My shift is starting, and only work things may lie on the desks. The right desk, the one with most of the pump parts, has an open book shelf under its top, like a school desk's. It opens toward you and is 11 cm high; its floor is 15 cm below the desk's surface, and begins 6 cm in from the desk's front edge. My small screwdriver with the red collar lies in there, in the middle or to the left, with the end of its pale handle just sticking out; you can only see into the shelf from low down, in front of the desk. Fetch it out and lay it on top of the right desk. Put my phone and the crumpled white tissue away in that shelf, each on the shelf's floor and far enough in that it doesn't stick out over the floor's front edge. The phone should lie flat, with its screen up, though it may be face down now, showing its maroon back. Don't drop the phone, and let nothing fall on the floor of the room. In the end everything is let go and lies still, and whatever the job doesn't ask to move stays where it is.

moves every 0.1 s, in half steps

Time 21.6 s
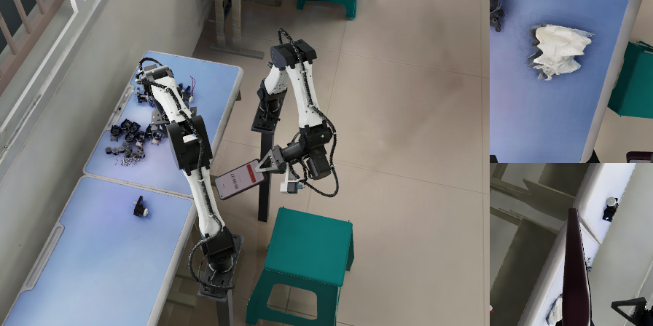C554 R509840493412544481464413467011 L450828523520598508598481495093

R535550503482500499490 L497550527495556528500
R530556509482502499490 L497550527495556528500
R529560513483502501490 L497550530495556528500
R525564517483502501490 L494550530495558528500
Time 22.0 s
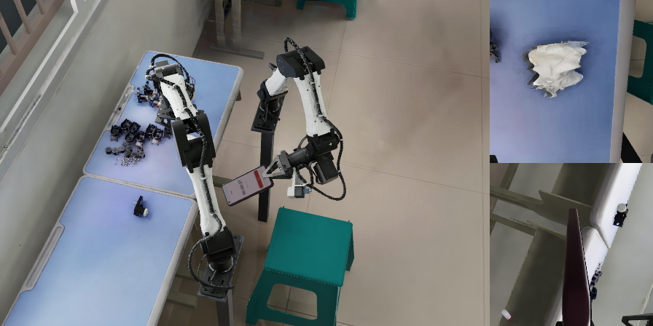C554 R515848493413543478464412471011 L452830527511599506595492470093

R521564519483502501490 L493548531495558528500
R514564524483504501490 L491546530493558529500
R510562525483504501490 L491544530493556529500
R501562528483504504490 L493544529491556530500
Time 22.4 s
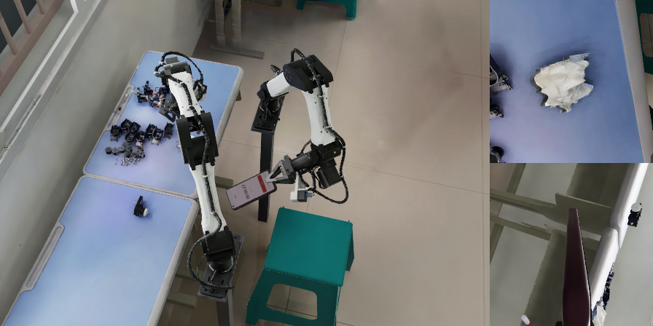C554 R517858496412542477464410475011 L453832531501600506584502446093

R497562533483504504490 L494544524490556529500
R489560536483504506490 L494544524490558529500
R485556537483504509490 L491542524488558530500
R476548538484504512490 L491542522487558529500
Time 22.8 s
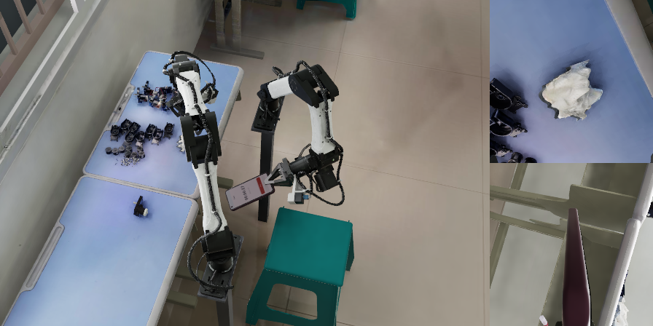C554 R516868501411540478464409479011 L455833535493600506567509426093

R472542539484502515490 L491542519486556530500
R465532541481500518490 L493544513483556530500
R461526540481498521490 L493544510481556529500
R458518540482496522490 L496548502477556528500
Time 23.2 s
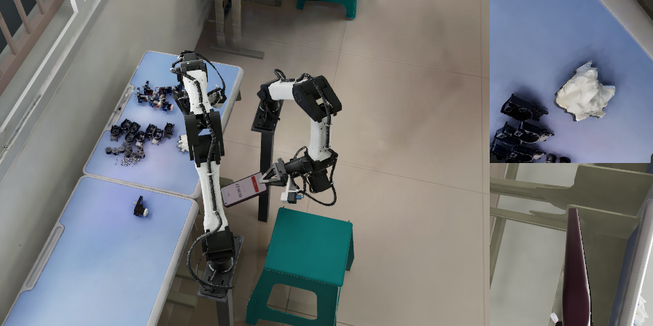C554 R511876508408534480469406484011 L456833537483598507544514411093

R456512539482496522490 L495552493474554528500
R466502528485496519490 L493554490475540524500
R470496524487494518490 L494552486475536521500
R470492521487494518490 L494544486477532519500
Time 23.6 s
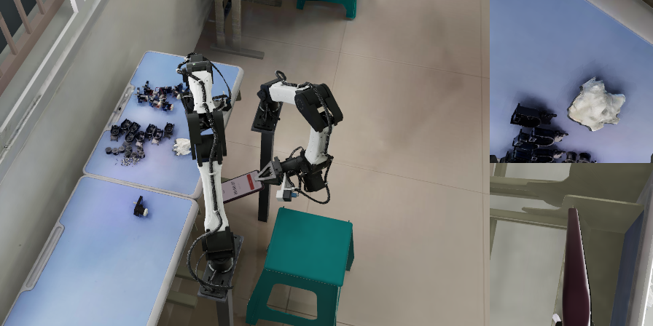C554 R508879512407528478473404489011 L456835537477597506525512404093

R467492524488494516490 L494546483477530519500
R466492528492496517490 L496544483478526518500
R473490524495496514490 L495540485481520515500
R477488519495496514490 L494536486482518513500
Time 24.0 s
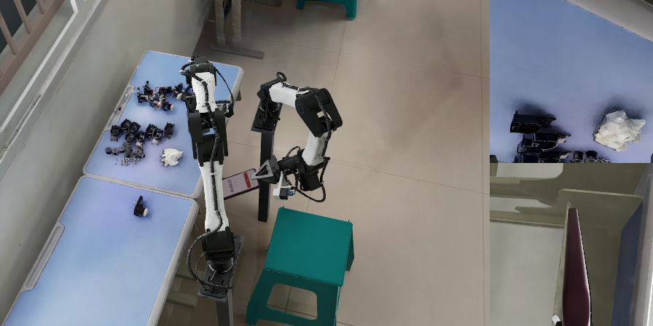C554 R505880514406525477477403492011 L457837536474596503515507401093

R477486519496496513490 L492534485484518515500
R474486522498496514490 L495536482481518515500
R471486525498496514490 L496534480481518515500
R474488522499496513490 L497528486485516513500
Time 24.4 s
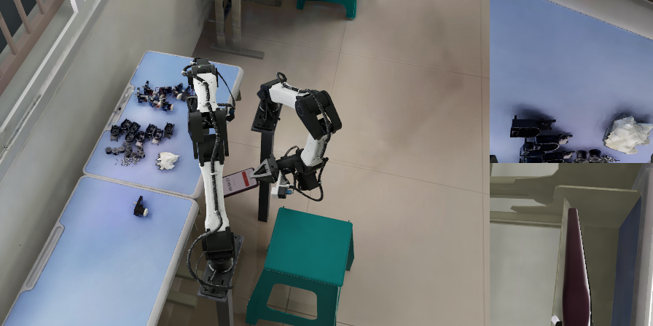C554 R504880516405522477479403494011 L458838535472596502508504400093

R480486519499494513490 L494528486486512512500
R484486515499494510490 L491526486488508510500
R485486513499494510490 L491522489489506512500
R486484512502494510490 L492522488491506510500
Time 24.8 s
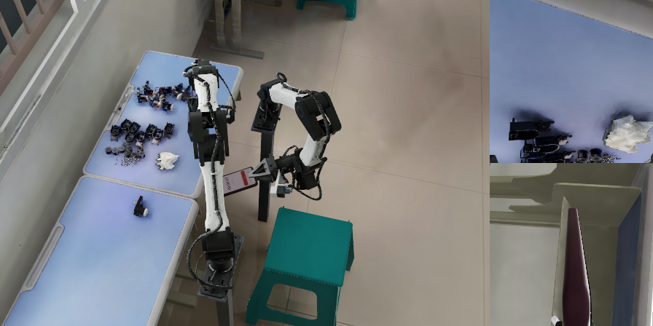C554 R503880516405522476479402495011 L457839535470595500505502400093

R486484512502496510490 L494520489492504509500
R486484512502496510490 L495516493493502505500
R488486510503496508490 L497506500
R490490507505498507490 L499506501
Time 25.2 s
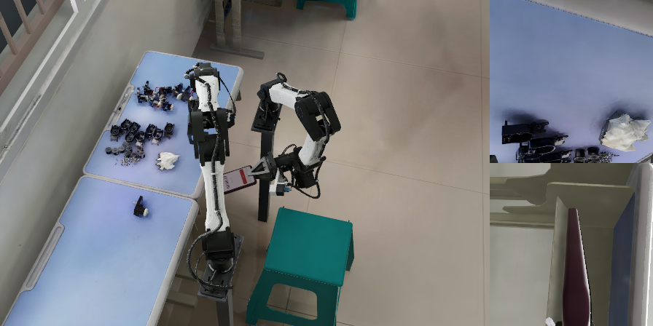C554 R502879517405519475482402495011 L457841533467594498504500400093

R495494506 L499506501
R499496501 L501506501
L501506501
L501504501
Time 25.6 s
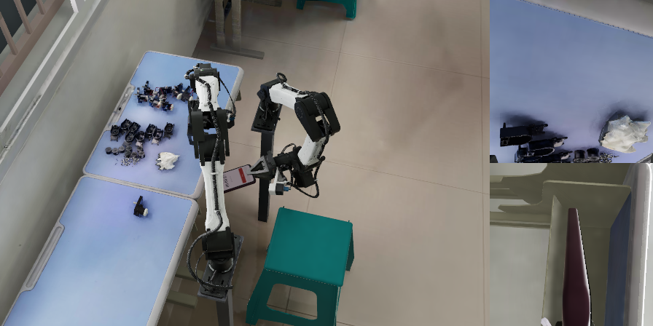C554 R501878518405518474483402494011 L457842533467594497504499400093

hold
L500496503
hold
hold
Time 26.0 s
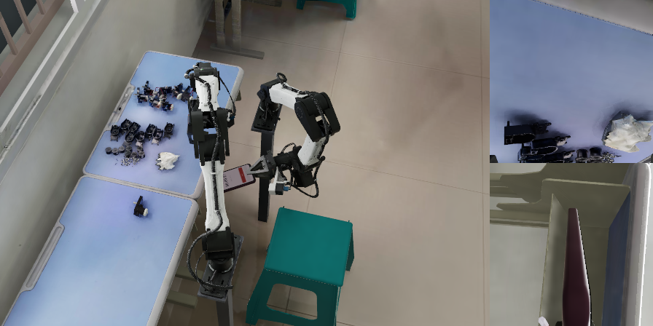C554 R501878518405517475484402493011 L456841534467594498504500400093

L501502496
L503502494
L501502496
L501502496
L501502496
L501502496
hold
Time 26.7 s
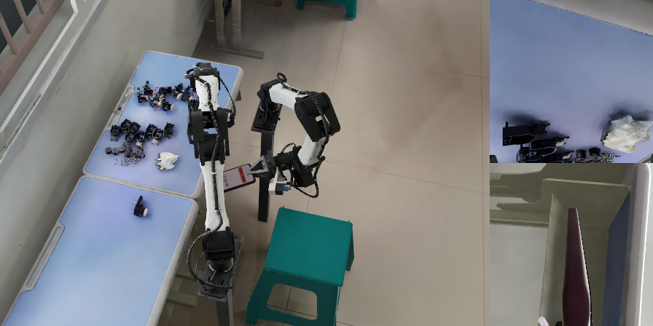C554 R501878518405517475484402493011 L456841534467594498504499400093

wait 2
R485506505499506499490 L498500493
R468510508499512499490 L494502489
R441518514497520500490 L488502484
R426522516496526502490 L484500479
R420524519497524503490 L479492481
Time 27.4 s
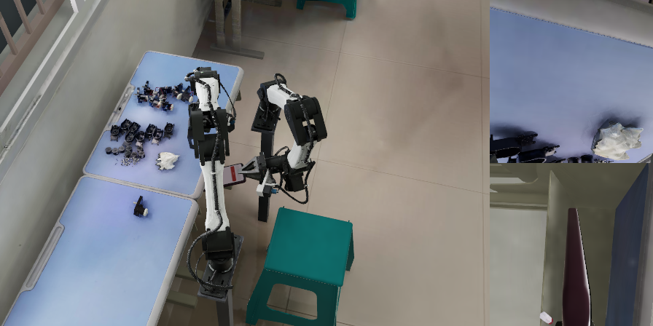C554 R494880520403518486482402495011 L457844531467594494504494400093

R424522517497522503490 L475482485510502501500
R434518513496516504490 L471472487514502502500
R441516502495514506490 L470464491517502502500
R446514497493510507490 L471462493517502502500
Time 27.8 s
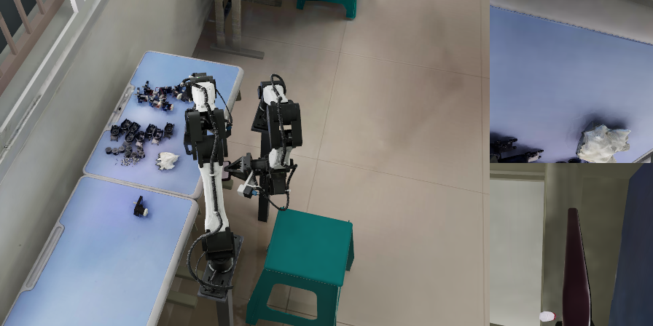C554 R481884525402520504480402497011 L454846526467594491504492400093

R449510494492510509490 L471468493516502504500
R452508496493510510490 L473472491514502502500
R453504495493510510490 L473472491514502502500
R452502496492510512490 L471472490514502502500
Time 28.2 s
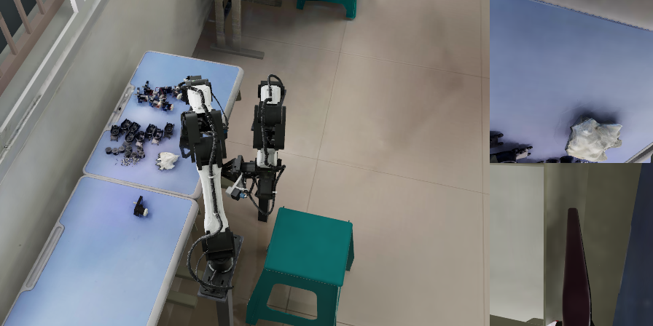C554 R473887527403521513479402498011 L451846522468594491504492400093

R452500496492510512490 L471470490514502502500
R464496494491506513490 L479470497514502502500
R468496490491506513490 L480470498516504504500
R473500491491506510490 L480472498514504502500
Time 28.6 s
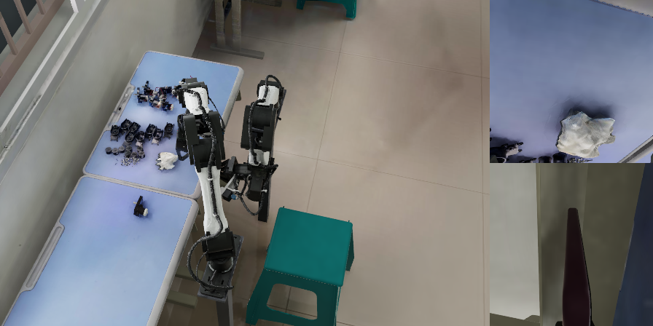C554 R468888528403519517480402498011 L449846520468594492503493400093

R473500494491508510490 L480472495514502502500
R476504494491506510490 L476472497514502502500
R480508489489506509490 L479474497513502504500
R484510488488504508490 L480474495513502504500
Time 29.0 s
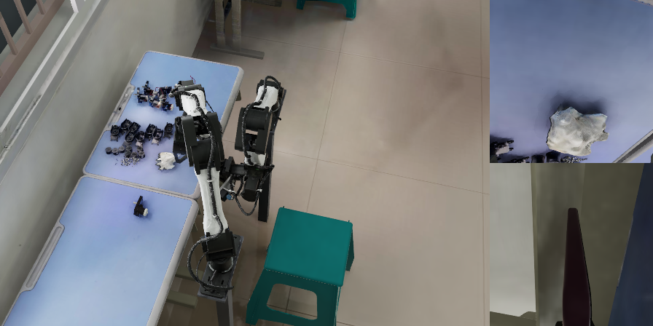C554 R465889530404516521483402496011 L446846518468594492503492400093

R485508486486504506490 L482472499513502504500
R487512488487504505490 L483472498514502502500
R485514489487504505490 L480472498514500502500
R488514489487504502490 L483472498514500502500
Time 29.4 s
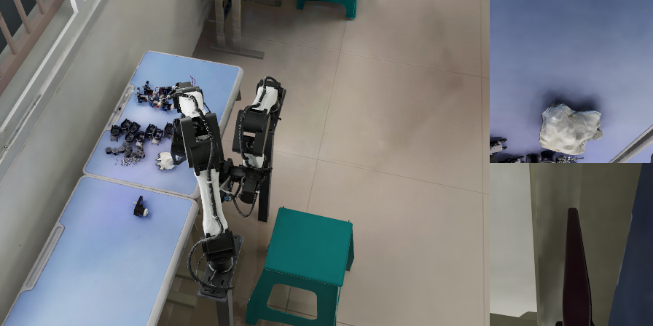C554 R464890530404514523485401497011 L445846516468594492503492400093

R491510489487502502490 L486472503513500504500
R494508489487500499490 L489474506513502504500
R494508489489500500490 L490474507513502504500
R495510490487500499490 L492474509513502504500
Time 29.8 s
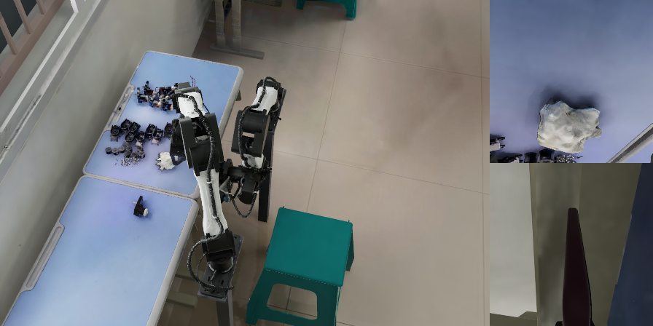C554 R464890530404513523486401497011 L444846516468594492503493400093

R494510489486500501490 L492474506513502504500
R495508490487500499490 L492476506511500502500
R497508492490500499490 L495486506509500502500
R498506490491500498490 L496496504
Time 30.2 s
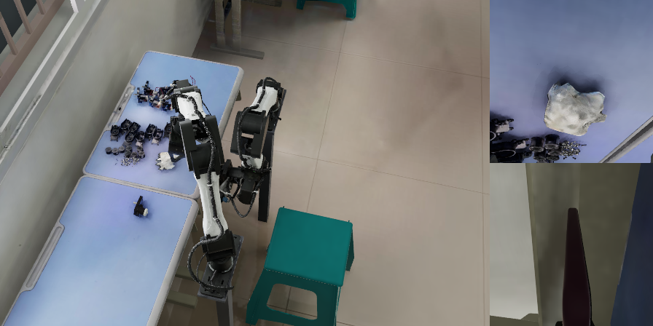C554 R463890529404513523487401499011 L443842517466594498502499400093

R500506494491500498490
R501506496494500497490
R501506496
R500506497
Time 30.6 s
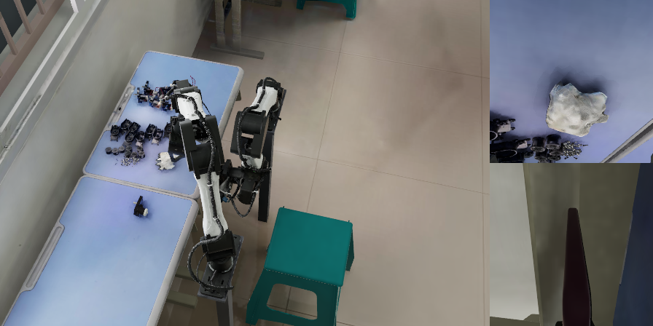C554 R463890529404513523487401501011 L443842517466594498502499400093

R501504496
R500504497
R500506497500500497535 L497512497
R500506497500500497535 L491522498
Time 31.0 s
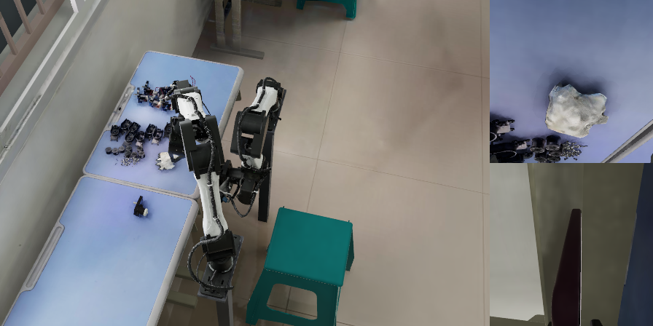C554 R463892528404516523485401504032 L443843517466594498502499400093

R500506500501500499526 L484534496
R500502506504500504500 L477542498
R503504508506500505500 L477546501
R505506507505498507500 L478548504
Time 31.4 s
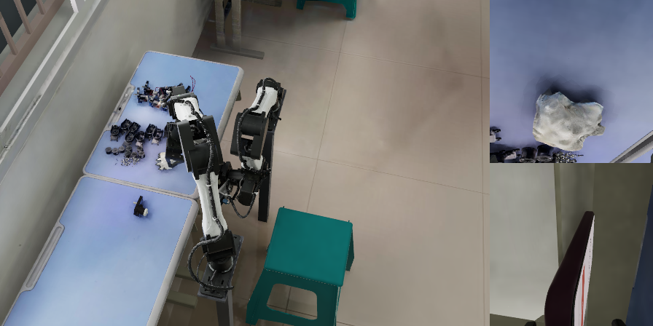C554 R463895528404518522482402504046 L440847515466594498503499400093

R514498499503490506500 L482550508
R525492496502484504500 L483556506
R532486492500480503500 L486558503
R535486494501478501500 L490554502494500497500
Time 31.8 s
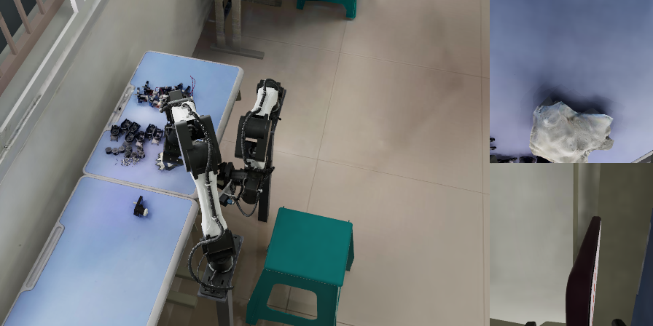C554 R465896527404520517480402503046 L438851515465594500503501400093

R531486496500480503500 L492546503494500497500
R523486499502484504500 L494542503
R516486501500490506500 L496536502
R514484502500490506500 L496536499
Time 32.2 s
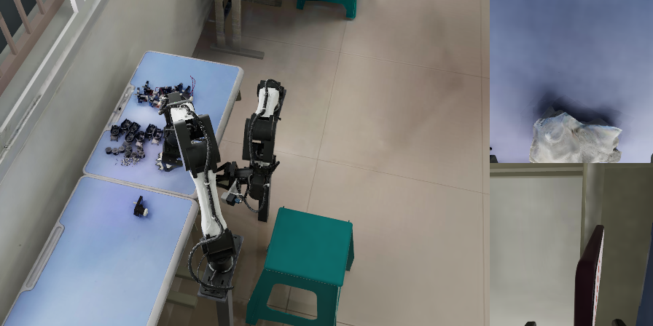C554 R469896525403523508477403503046 L436854516465594500503501400093

R517482502502490504500 L497538497494500497500
R520482505503488506500 L497540494493500496500
R520482505503488506500 L500542494493500496500
R513482507502492507500 L500536494493500496500
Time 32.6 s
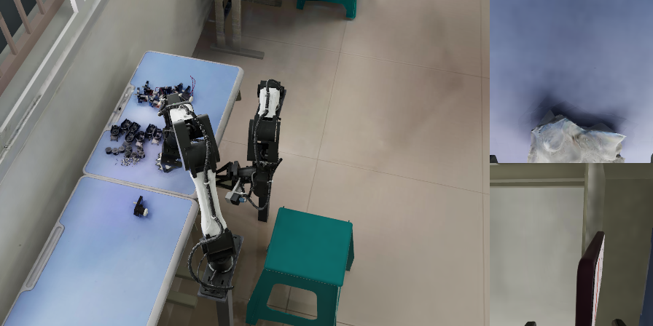C554 R472896524403524502476403502046 L436855516465594500503501400093

R507484510502496507500 L501534496493500496500
R503484511503500508500 L501530496494502497500
R503484511505500507500 L501530496494500497500
R503484511505500507500 L501530496494500497500
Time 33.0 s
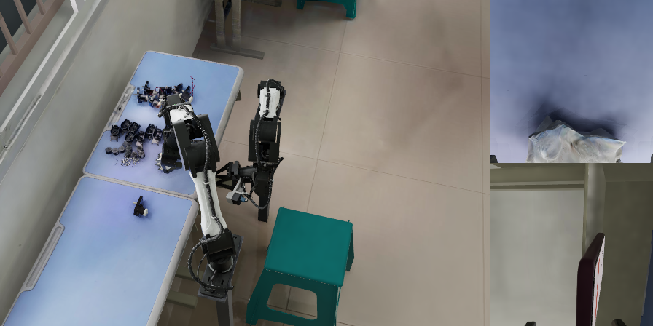C554 R472896524403524501476403502046 L436856516465594500503501400093

R503484511505500507500 L501526496494500497500
R502484510505500507500 L503524497494500497500
R500486508503500508500 L501514499
R497486506502502507500 L500506500
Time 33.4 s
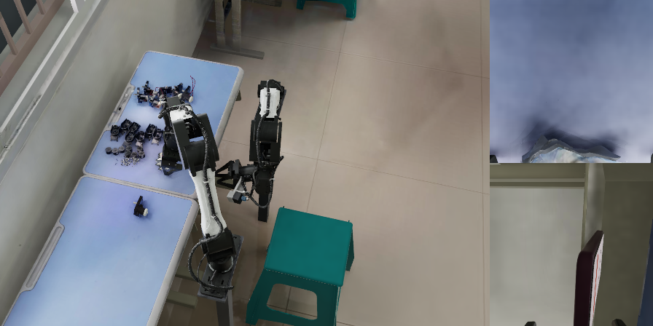C554 R473895525403524500476403500046 L436859516465594498503499400093

R499488501500502506500 L501506499
R499492501 L501506499
R499494499 L501506499
R499496499 L501506499
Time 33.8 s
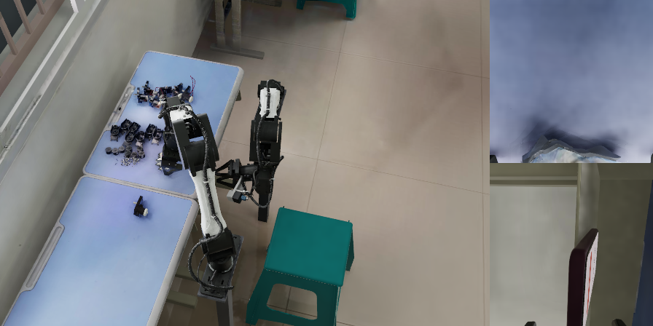C554 R473894526402522501478402500046 L436859516465594498503499400093

L501506499
L500504500
L501504499
R499498499500500500495 L494504500499500499495
R499496499500500500495 L489504500499500499495
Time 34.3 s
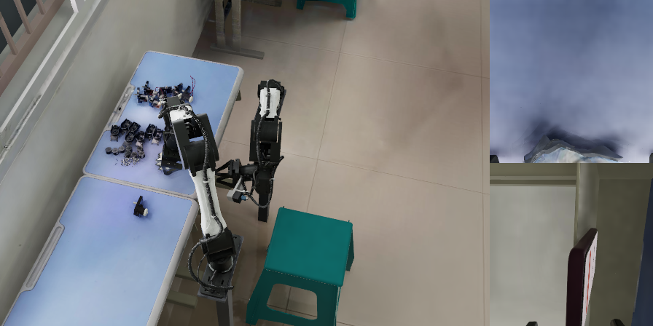C554 R473894526402521501479402500043 L436859516465594499502499400090

R496496499500500500492 L484502499499500499492
R497496497497500500492 L487502499499500499492
R497496494497500500492 L491502498499500499492
R498498493496500502492 L497502497499500499492
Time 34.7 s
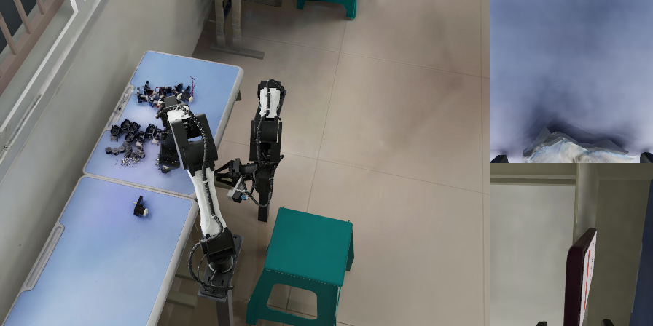C554 R473894526402521501479402499031 L434859516465594499502499400079

R497498494497500500492 L500502497499500499492
R498498496497500500492 L501502499499500499492
R498500496497500500492 L501502499499500499492
R499500499497500500492 L501502499499500499492
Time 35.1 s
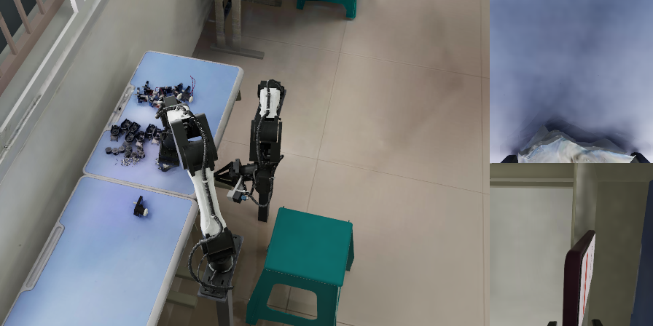C554 R473893525402521500479402500019 L433859516465594499502499400067

R500500500499500499492 L503502497497500497492
R499502501500500500492 L503502497497500497492
R499502504501500499494 L503502497499500499492
R500502503500500500495 L504502496499500499492
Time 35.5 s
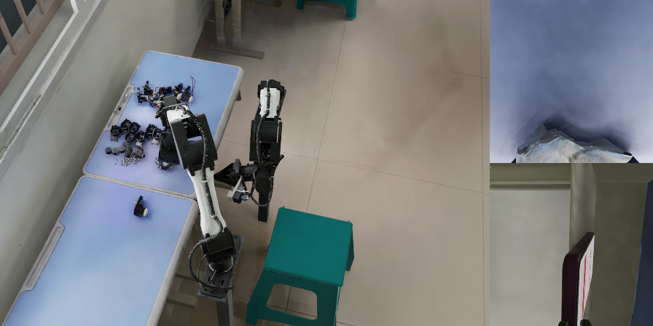C554 R473893525402521500479402501006 L433859517465594499502499400055

R499502504501500499495 L503502494499500499492
R500504503501500499495 L504502496499500499492
R500504503 L504502496499500499495
R500504503 L503502494499500499495
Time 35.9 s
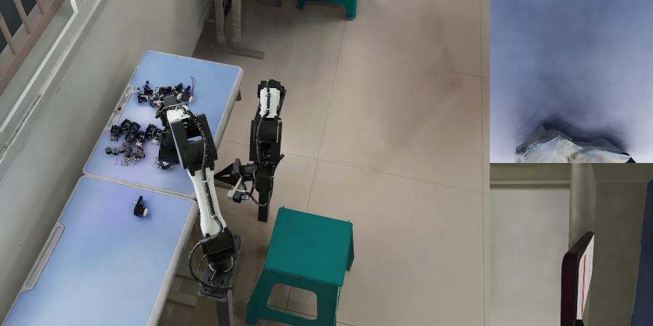C554 R473893525402521500479402501000 L433859517465594499502499400054

R493504505501504499500 L504502496499500499506
R489506506500506500506 L504502496
R483506506500508500500 L503502494
R483506504500508500500 L504502496
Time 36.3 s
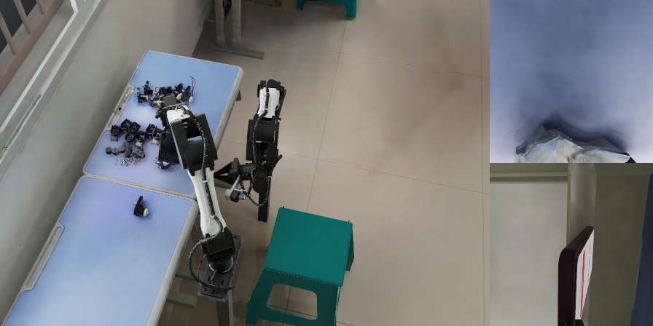C554 R471893527402521504479402501000 L433859517465594499502499400054

R484508499500508500500 L504502496
R490508493 L503502494
R488508492 L503502494
R487506496503504500500 L504502496
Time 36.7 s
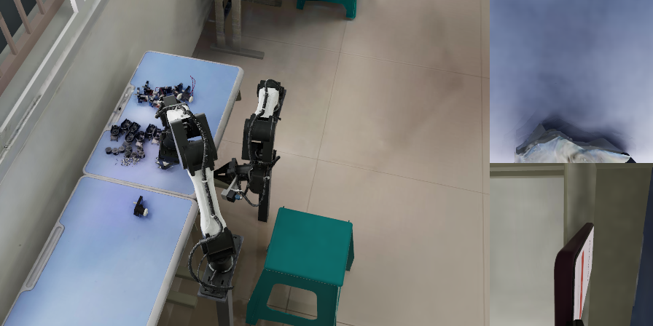C554 R469893527402521507480402502000 L433859517465594499502499400054

R483506498500506500500 L504502496
R482508499500508500500 L504502496
R481510497500508500500 L504502496
R481510494500506500500 L504502496
